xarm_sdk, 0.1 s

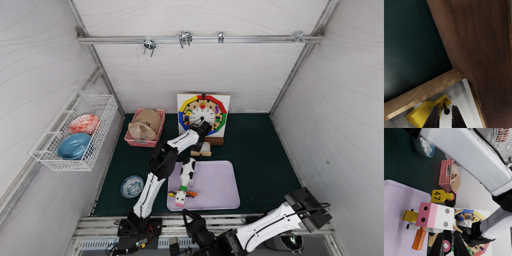R 16 88 191, 76 60 -24, 25 6 97, 14. L 438 23 31, 35 2 -94, 86 -40 31, 12. Camera -121 64 881, 64 -1 -77, -2 -100 0
right.set_servo_cartesian([16.3, 87.7, 191.3, 103.7, -5.9, 126.8])
right.set_gripper_position(132)
left.set_servo_cartesian([438.1, 22.6, 31.0, 161.6, -8.7, 68.1])
left.set_gripper_position(114)

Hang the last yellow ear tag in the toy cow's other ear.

right.set_servo_cartesian([16.6, 87.5, 191.1, 103.7, -6.0, 126.9])
right.set_gripper_position(135)
left.set_servo_cartesian([439.0, 23.4, 29.6, 161.7, -8.9, 67.8])
left.set_gripper_position(99)
